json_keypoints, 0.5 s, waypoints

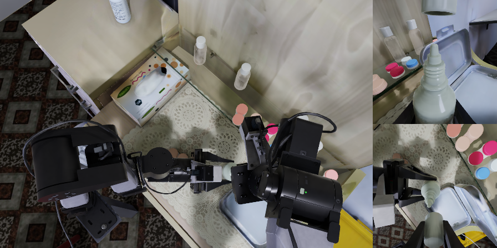R 308 -21 208, 10 25 -96, 82 -57 -6, 23. L 311 16 100, 71 -70 -12, -70 -68 -21, 43. Camera 158 -1 798, 22 24 -95, 71 -70 -1
{"right": {"points": [295.5, -51.3, 323.6, 290.2, -8.5, 209.5, 325.7, -33.4, 206.8]}, "left": {"points": [225.6, 99.0, 114.2, 288.7, -5.7, 93.2, 332.6, 36.8, 106.5]}}

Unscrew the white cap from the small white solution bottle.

{"right": {"points": [296.7, -35.0, 301.7, 295.0, 0.7, 186.2, 317.0, -17.8, 183.8]}, "left": {"points": [225.6, 99.0, 114.2, 293.0, -1.5, 94.6, 328.3, 32.6, 105.3]}}
